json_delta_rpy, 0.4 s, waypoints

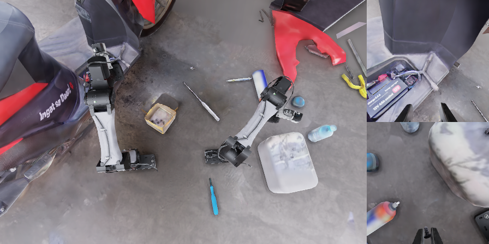R 124 -438 232, -15 -44 -89, -88 47 -9, 10. L 336 236 426, 82 1 -57, 9 -99 12, 32. Camera -164 -5 1298, 27 -2 -96, -8 -100 0

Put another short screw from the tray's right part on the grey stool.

{"right": {"position": {"x": -79.8, "y": -30.4, "z": -6.7}, "rotation": {"roll": 1.5, "pitch": 4.4, "yaw": -11.8}, "grip": 0.07}, "left": {"position": {"x": 0.0, "y": 0.0, "z": 0.1}, "rotation": {"roll": 0.0, "pitch": -0.1, "yaw": 0.0}, "grip": 0.35}}
